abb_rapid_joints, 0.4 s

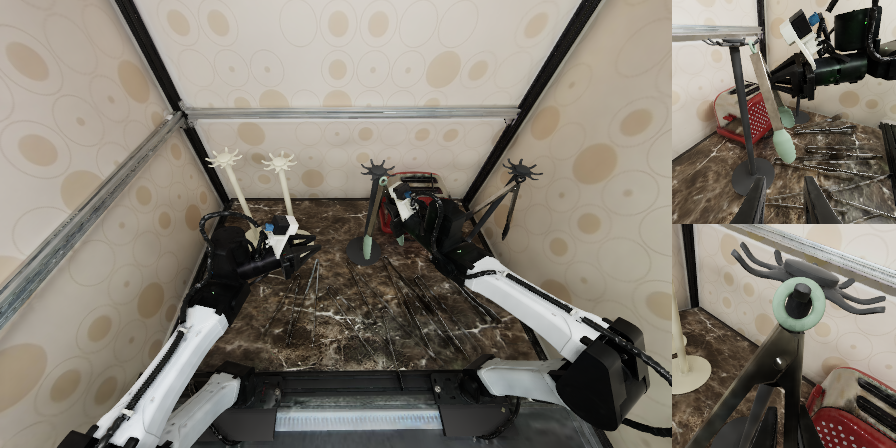R joints 27 79 60 8 1 -18, 409 -98 324, 88 44 -18, 48 -83 29, 13. L joints -13 56 44 3 50 7, 270 114 330, 44 -89 -9, -90 -44 1, 26. Camera -54 65 795, 64 -2 -77, -1 -100 1
T_ROB_R: MoveAbsJ [27.3,79.0,59.9,8.5,0.7,-17.9], vmax, fine, tool0;
T_ROB_R: g_MoveTo 13.3;
T_ROB_L: MoveAbsJ [-12.7,56.4,44.3,3.4,50.3,6.9], vmax, fine, tool0;
T_ROB_L: g_MoveTo 25.8;

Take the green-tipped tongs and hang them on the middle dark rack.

T_ROB_R: MoveAbsJ [27.1,83.6,52.6,31.9,-0.1,-19.4], vmax, fine, tool0;
T_ROB_R: g_MoveTo 0.0;
T_ROB_L: g_MoveTo 26.2;
